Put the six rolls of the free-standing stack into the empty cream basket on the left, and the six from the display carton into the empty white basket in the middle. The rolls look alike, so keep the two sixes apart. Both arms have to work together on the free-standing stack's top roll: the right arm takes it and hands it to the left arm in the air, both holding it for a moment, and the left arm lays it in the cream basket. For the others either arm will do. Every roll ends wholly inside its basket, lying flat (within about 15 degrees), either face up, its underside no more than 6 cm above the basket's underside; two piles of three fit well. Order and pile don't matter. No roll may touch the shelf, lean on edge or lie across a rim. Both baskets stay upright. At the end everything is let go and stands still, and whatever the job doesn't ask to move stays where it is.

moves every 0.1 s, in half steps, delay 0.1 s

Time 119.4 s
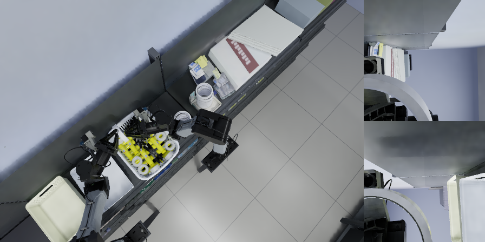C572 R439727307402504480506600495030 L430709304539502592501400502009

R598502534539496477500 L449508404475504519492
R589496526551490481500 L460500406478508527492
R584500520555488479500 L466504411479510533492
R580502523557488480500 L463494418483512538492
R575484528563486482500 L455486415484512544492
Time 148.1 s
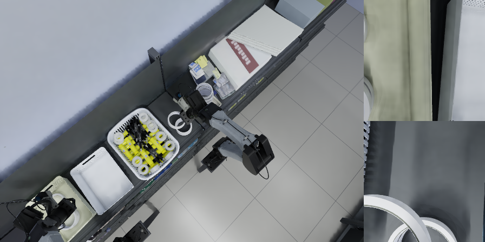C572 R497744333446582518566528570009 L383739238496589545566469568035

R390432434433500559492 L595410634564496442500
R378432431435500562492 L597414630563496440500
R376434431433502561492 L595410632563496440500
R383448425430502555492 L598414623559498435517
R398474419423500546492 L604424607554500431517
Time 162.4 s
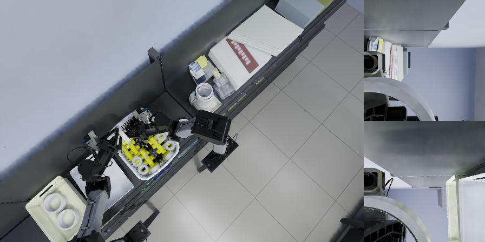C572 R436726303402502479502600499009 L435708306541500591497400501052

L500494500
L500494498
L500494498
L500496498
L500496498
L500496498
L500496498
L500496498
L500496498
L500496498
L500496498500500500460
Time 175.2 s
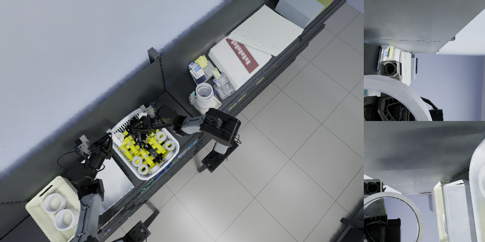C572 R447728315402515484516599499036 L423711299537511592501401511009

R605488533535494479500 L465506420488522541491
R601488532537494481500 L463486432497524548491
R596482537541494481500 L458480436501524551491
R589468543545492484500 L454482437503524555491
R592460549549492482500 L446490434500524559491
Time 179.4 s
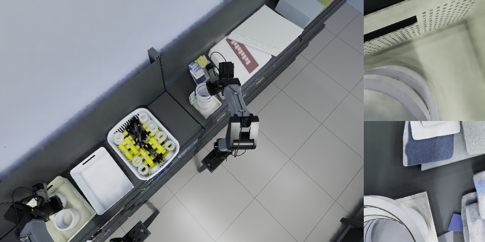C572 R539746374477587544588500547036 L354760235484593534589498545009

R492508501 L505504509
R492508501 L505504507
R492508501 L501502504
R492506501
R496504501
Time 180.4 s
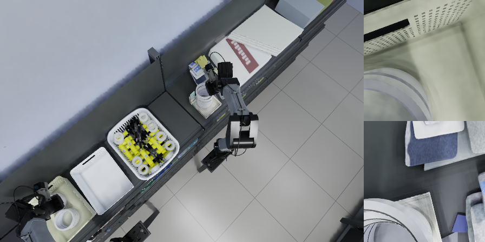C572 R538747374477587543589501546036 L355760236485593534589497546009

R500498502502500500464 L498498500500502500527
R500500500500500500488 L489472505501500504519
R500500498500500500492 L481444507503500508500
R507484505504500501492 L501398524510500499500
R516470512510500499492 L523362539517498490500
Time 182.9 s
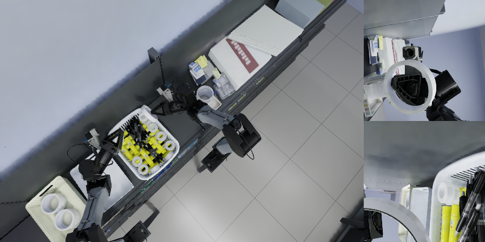C572 R462726327404521482517596523009 L442710309548490587503401487051

R471502476474500500492 L561494585501486450500
R489504492482504498492 L543472581500484470500
R499504504490506497492 L524456564504486484500
R499502504 L519458553505488493500
L508478533503490496500
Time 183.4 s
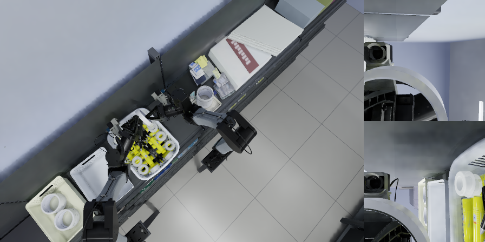C572 R459726324404519480517598512009 L456709322542481589484402487051

L497488520500492498500
L492490513500494498500
L490488511
L493488509
L495488507
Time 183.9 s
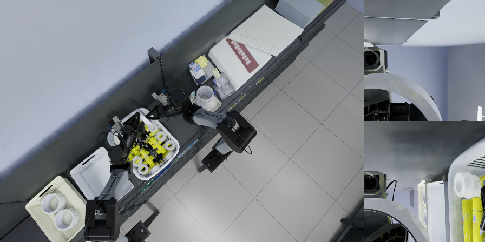C572 R459726324404519481517598512009 L457709324540481590483402487051

L495490505
L495494503
L498496502
hold
hold
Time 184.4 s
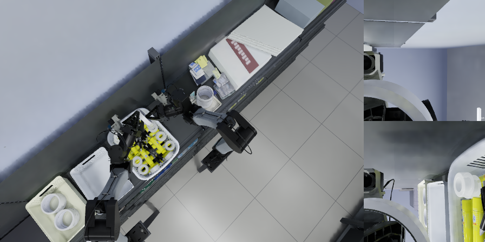C572 R459726324404519481517598512009 L456707325539481590483402486051

hold
L498500500500500500460
L498500500500500500460
L500500500500500500469
L500500500500500500487
L500500500502500502490
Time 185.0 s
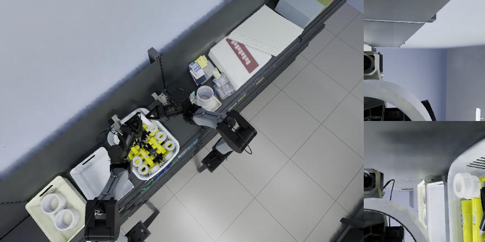C572 R459726325404519481517598512009 L456707325539480590482403487011

L500500500501500504490
L500502500501500504490
R500498500500498500528
R500498500500498500528
R516494512500498500519 L488506486
R533490527 L474510472
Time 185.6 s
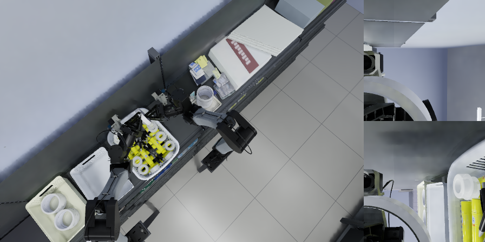C572 R459727324404520481518598512035 L456707325539481590484402486010

R555484540506500497500 L459520444488500511491
R569474544515500494500 L446528420477502521491
R567462542527498494500 L455508405473504535491
R559452540539494493500 L467482403478510543491
R561454541546494490500 L479484404477512549491
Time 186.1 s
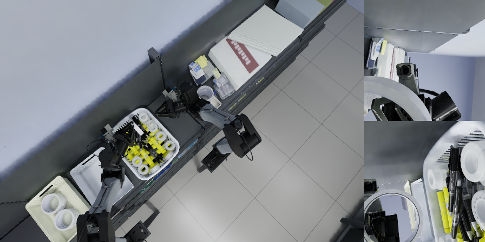C572 R473730331408534483534594505035 L446717314538508592497401510010

R566458545550494487500 L479498406477514551491
R581462556557496480500 L476508408476512555491
R594466563564498473500 L472508411476512557491
R611472572570498463500 L467500415478512560491
R621476575573496455500 L458490424481510562491
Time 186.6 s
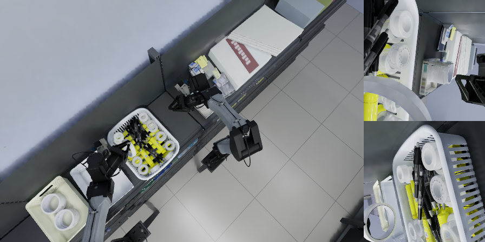C572 R492728337418556490554582519035 L442727293537551578528414542010

R629480576572496449500 L450494424479508566491
R633484573570496445500 L444506424475508565491
R636486567565498440500 L438514421473506567491
R639486563561500438500 L434520420471504567491
R639490561555502435500 L433522416469504566491
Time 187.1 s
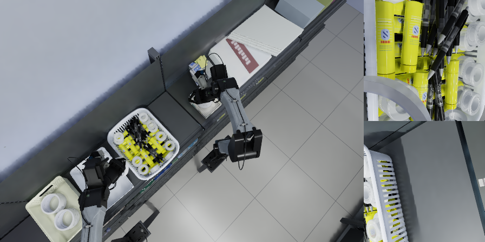C572 R517728349441579516577549541035 L434735274518581556559446559010

R641492560551504434500 L431524414469504566491
R633502561545504438500 L430526410467504566491
R625510564542506443500 L432534404462502568491
R586528548526504459500 L440538407469500552491
R551546527508502475500 L447536416476498539491
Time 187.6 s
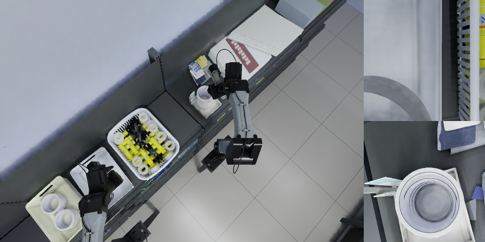C572 R540730362471586543588506546035 L423742257487593533575487565010

R525536511500500488500 L461518444489498525491
R518524504497502494500 L477508464494498515491
R514512500 L483506475497496508491
R512508502 L489508478497494506491
R510508501 L491508479497494504491
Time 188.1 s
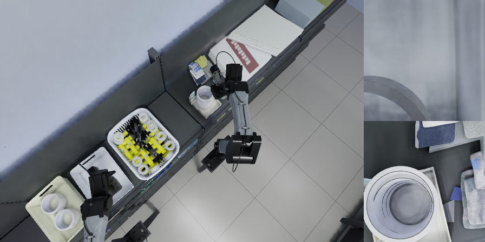C572 R542733364475586544588501548035 L419743252479593530578497563010

R510508499 L493508479497494504491
R508508499 L494506483500494502491
R506506501 L495502491
R502504500 L499502496
hold
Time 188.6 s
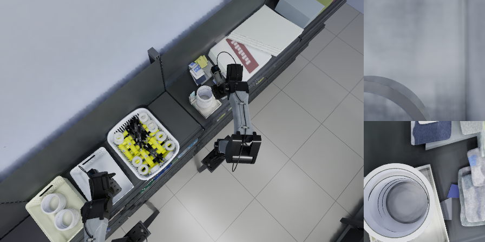C572 R543734364476587543589501546035 L419744250477593529577499564010

hold
hold
hold
hold
R495514505 L495518507
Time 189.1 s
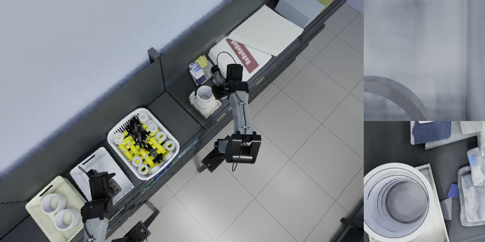C572 R543735364476587543589501546035 L418745249477593528576499565010

R492528513498500500500 L490536515
R485554522 L486570516
R481572534494500501500 L486602514494502497491
R478572527492500501500 L491612507490504497491
R479564519492502501500 L495604503490506497491
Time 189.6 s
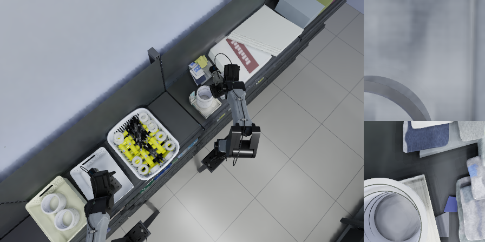C572 R542745370477587543588500547035 L415758253475592530574498568010

R482544516498502502500 L500578502492506497491
R486534514 L502558500494506497491
R489520507 L504536501494506497491
R490510501 L504520503496506497491
R490504499 L504512503496506497491
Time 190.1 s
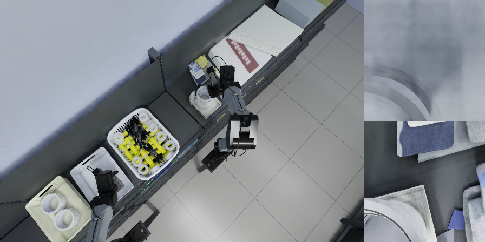C572 R541751373477587543589500546036 L415768253475593528574499568010

R490502499 L504510503498506498491
R490502499 L504510503498506498491
R490502499 L504510503496506497491
R494502499 L504508503496506497491
L504504503
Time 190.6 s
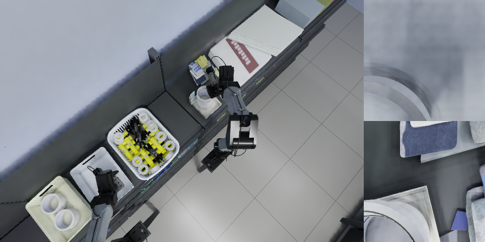C572 R540752373477587543589501546036 L415769253476593527575500566010

L503500505
L501498504
L499498504
L499498504
L499498504
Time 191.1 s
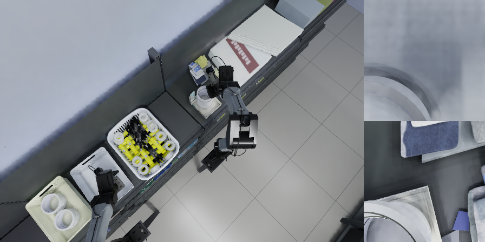C572 R539752373476587543589501546036 L415770253477593527576499565010

L499498504
L499496504
L499496504
L499496504
R500500500502500500465 L499496504502500500527
R500500500502500500465 L499496504502500500527
R500500498500500500487 L496472512506500501519
R500500498500500500492 L495448522510500501500
R505484505506500501492 L495406520512500500500
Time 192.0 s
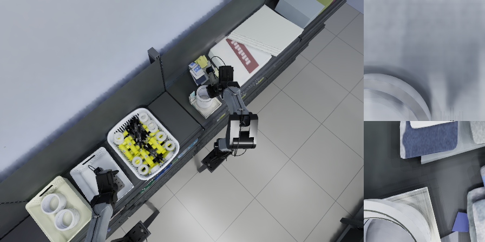C572 R539752373477587543589501546009 L415768254477593528576499565035

R511468512510500499492 L498374514513500496500
R516442502512498502492 L508362527527498481500
R519416493514498504492 L520366543539500467500
R482402471501494522492 L539388556543500453500
R437400459491488539492 L554404566544502445500
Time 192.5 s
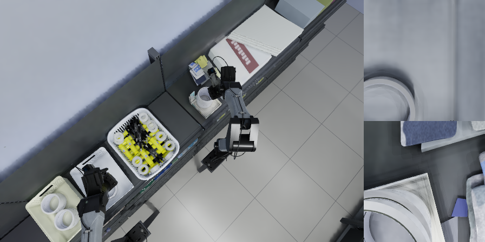C572 R541747368476588540589504545009 L415743260486590542574481565035

R393420445479486554492 L565422573544502441500
R365434437473488563492 L568428578545502440500
R348442433469490566492 L568436580545502438500
R344444428464492570492 L566442580543502435500
R343446424460494569492 L564450577539502435500
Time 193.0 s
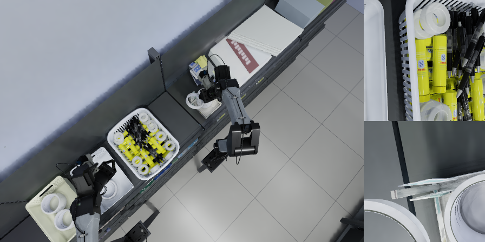C572 R521740355449584519579538548009 L424729276511573568564443551035

R343452420454496570492 L565460571536502432500
R346456416452496570492 L566476564532504432517
R350454413446496567492 L567492556526506431517
R367454411445494561492 L570504550519508432507
R382454415444494553492 L568508548515508433500
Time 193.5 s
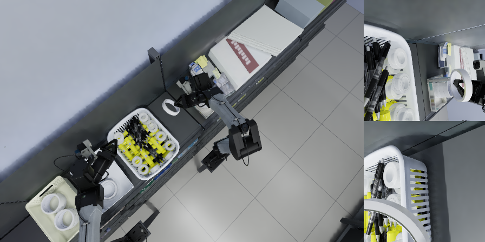C572 R486734341416554498549577542009 L432714297531530590536409517052

R404460422444494543492 L563512543513508437500
R417466428445494535492 L557516544512508439500
R424474435448494529492 L552518546512508441500
R428486440446494523492 L552522548510508441500
R438496449452496514492 L555522554508506443500
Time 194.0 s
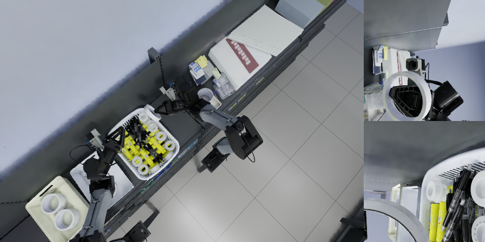C572 R465726329404524485519594529009 L442707309541493591506401489052

R449500461459498504492 L558516564507504447500
R470500482472502498492 L551502568501500460500
R486500496484504496492 L546486565499496476500
R495498505492504499492 L538478550500494486500
R497496506 L534482543499494492500
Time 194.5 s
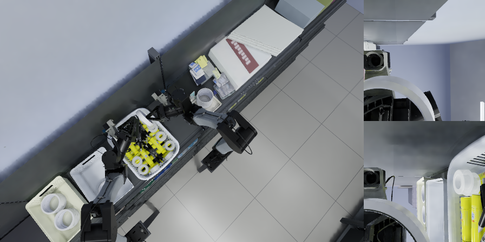C572 R459726324404519479517598513009 L453707321541479589485402484052

R497496506 L520500529495496493500
R497496506 L510508517495496495500
R497496506 L503510508494498497500
R497494504 L505508507
R497494504 L505506507
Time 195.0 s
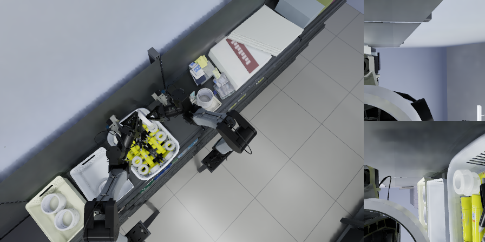C572 R459727324404519479517598511009 L455707324540480589484402485052

R499494504 L505504507
R499494504 L505504505
R500496502 L506506503
R498494502 L504506501
R498496502
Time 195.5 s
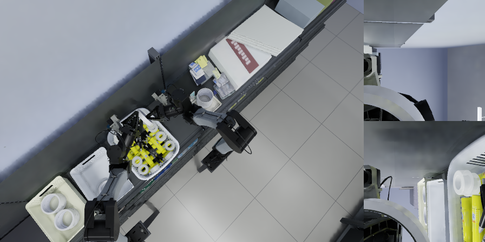C572 R459727324404519480517598512009 L455707325539481590483402486052

R500496502
R500496502
R498496502
R498496502
R498496502
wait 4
L500500500500500500460
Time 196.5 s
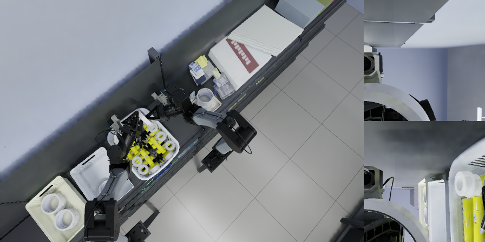C572 R459726324404519480516598512009 L455707325539481590483402486052

L500500500500500500460
L500500500500500500470
L500500500502500500487
L500500500502498502489
L500500500502498502489
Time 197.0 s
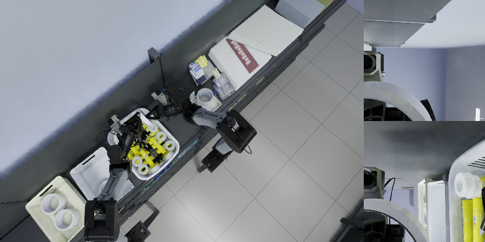C572 R459726324404519480516598513009 L456707325539481590482403487011

L500500500502498502489
R500502500498500500528
R500500500498500500528
R517496510498500500519 L484504488502498502491
R533492525 L469506474502500500491
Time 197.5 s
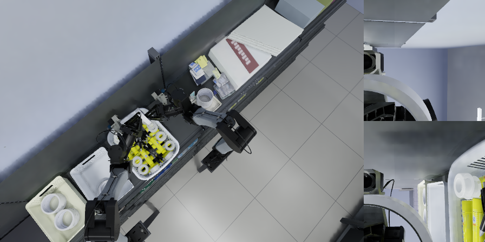C572 R459726325404519480517598512035 L456707325539480590483402486010

R558492536505500495500 L450520451488502511491
R572484536515498492500 L432528434477502523491
R575472528527494492500 L434508422473506537491
R569466526540492491500 L450478421478512545491
R569472526546492488500 L464476422479518552491
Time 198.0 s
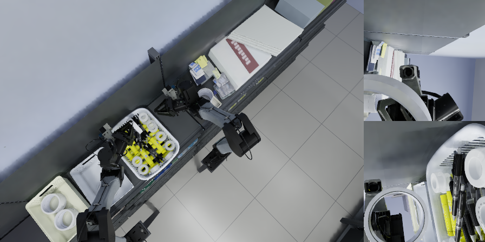C572 R473729333407534484533594505035 L443718316537509592497401510009

R573478528551492485500 L465486429480520554491
R590482539558494478500 L458486436482520556491
R603488546563494470500 L454476441486518559491
R618492555570494461500 L447470442486518561491
R625498558571494453500 L443474444485518563491
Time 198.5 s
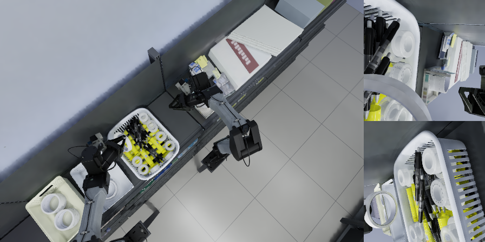C572 R492728339417555492553583519035 L435728300537550578530414541009

R634502557570494447500 L431484444483516566491
R638506553566494443500 L425496445481514568491
R641508550561494440500 L419502442476512569491
R641508546557496435500 L415508442474510569491
R639510543553498435500 L409514439470508569491
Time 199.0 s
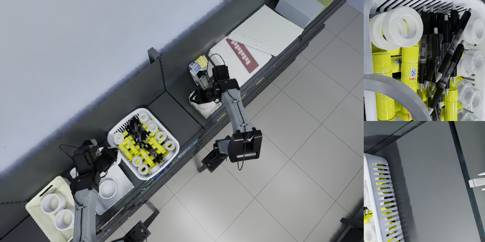C572 R519730350441579518577549540035 L424735287520579558563444554009

R640512541547500434500 L404522434467506566491
R629524544543500437500 L401528430462506568491
R619538543536502440500 L399534426460504567491
R581558525518500458500 L408530433469502552491
R547568510502498474500 L420530433475498537491
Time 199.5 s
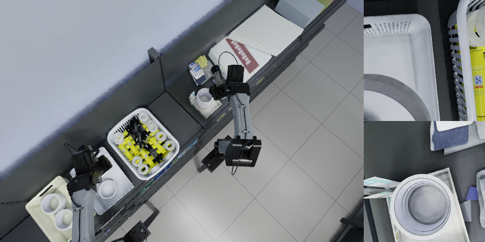C572 R542733362472584546589505545035 L409741275489592538581487557009

R520554499494496487500 L447526444481496520491
R510542489491498493500 L471514462488496511491
R508528485493498495500 L487504478495496503491
R506524485494498497500 L493504481
R504524484494498497500 L495504481498494500491
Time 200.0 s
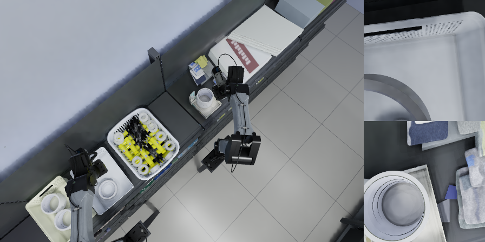C572 R544736364476586545589501546035 L403744270480593532583498556009

R504524484494498499500 L495504481498494500491
R504516488 L496502485
R503508494 L497494492
R499504496 L499492496
R499502496 L501492496
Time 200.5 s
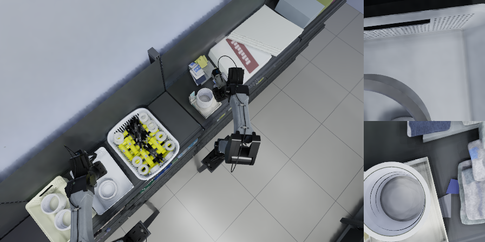C572 R545739362476587543588501547035 L402745269480593530582499558009

L502496498
hold
hold
hold
hold
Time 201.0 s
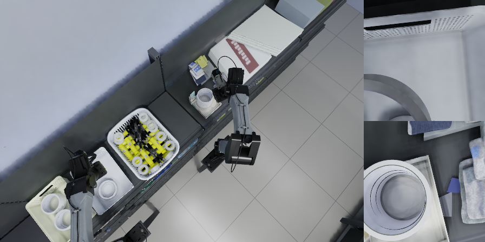C572 R545740362476587543588501547035 L402744268480593530581499558009

R493512505 L495520505
R488526513498500500500 L490538513
R480550528 L487574518
R474572539 L487608520
R478582531492504501500 L490624511493500495491
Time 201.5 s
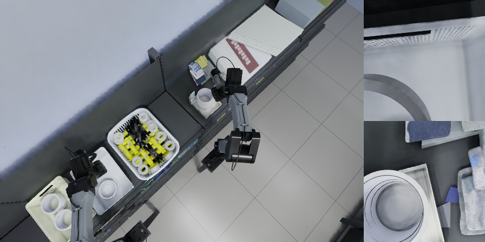C572 R543745367475586545588500548035 L400752272478592534581498559009

R483574522490506501500 L494618503491502495491
R488554516494506499500 L495586503494502497491
R490540517 L499566504
R493528509 L501542504
R493518505 L502528502
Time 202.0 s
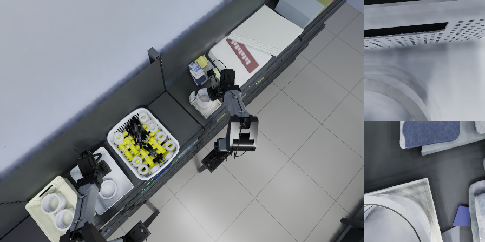C572 R541755371476586544588501547035 L399767272479593531580498560009

R496512501 L501520504
R496510501 L499518504
R496510501 L499518504
R496510501 L501518504
R498508502 L502514502
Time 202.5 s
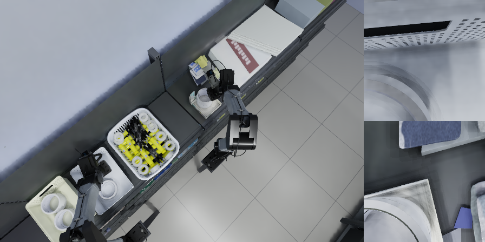C572 R540756371476587543589501546035 L399769272479593531580499560009

R500504502 L502508502
hold
hold
hold
hold
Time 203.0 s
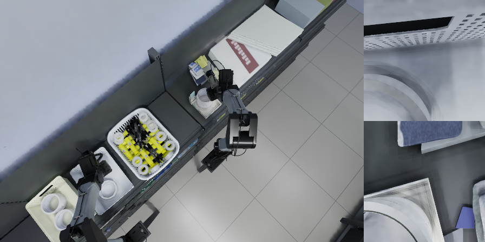C572 R540756371477587543589501546035 L399770272479593530581499559009

R498498502502498500465 L500500502500500498527
R500498502502498500465 L500498502500500500527
R498500500502498500488 L497474510504500501519
R498500498500498500492 L493448519510500503500
R503484505506498501492 L493404519510500499500
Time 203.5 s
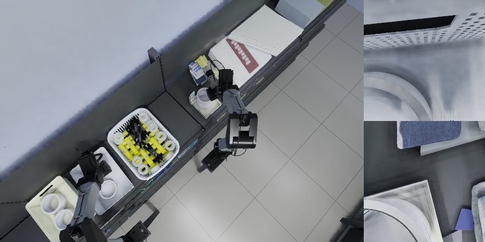C572 R540756372477587543589501546009 L399770271480594529581500559035

R506466513512500500492 L493360521514500498500
R515438506512498502492 L507334537532498484500
R522412501512498504492 L521334549547496470500
R493392481499494522492 L547358555550496456500
R457384464489488539492 L567380558550496446500
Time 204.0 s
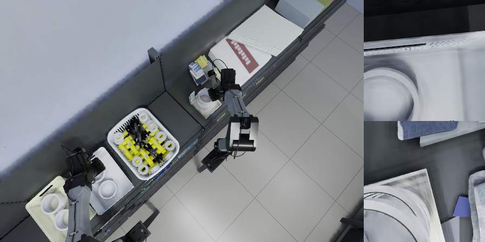C572 R542750368476589539589504545009 L400747276491591541579482558035

R407404445480486554492 L582394562551496440500
R375420440475486563492 L588398563549494438500
R350436431469490566492 L588398567551494436500
R338442427464492570492 L592400563551494436500
R335444425460494569492 L597410558549496434500
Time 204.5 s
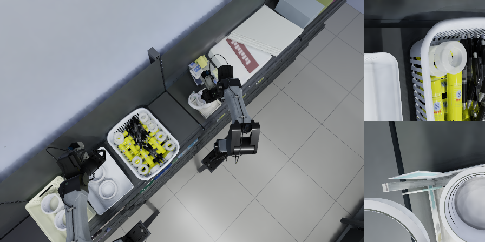C572 R520740354445582516577542548009 L411732290516572568564440548035

R336450419456496571492 L605428547542500431500
R338456413452496570492 L602442538536500430517
R345458408444496567492 L598448534534502430517
R363458411441496559492 L593452529530502431508
R383460413441496550492 L585458526523502433500
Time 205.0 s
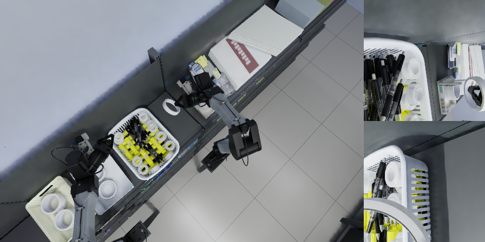C572 R486734341416553498547577543009 L426719303534533588539410518052

R404464420442496540492 L579470525519502434500
R417470426443496535492 L573488530515504435500
R424476435446496529492 L568504534511504435500
R428488440445494521492 L562506537511502435500
R439502447450496509492 L564502545510500439500
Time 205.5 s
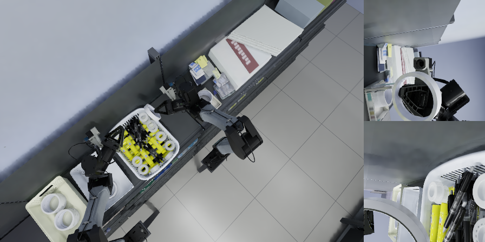C572 R465726330404523485518594530009 L441709310544494590507401490052

R449504459457498502492 L563498555508498443500
R470504480472502498492 L559494559500496458500
R488504496482506496492 L550476561500494472500
R497502506490506497492 L537456554504492484500
R499500504496504499492 L532460547503492490500
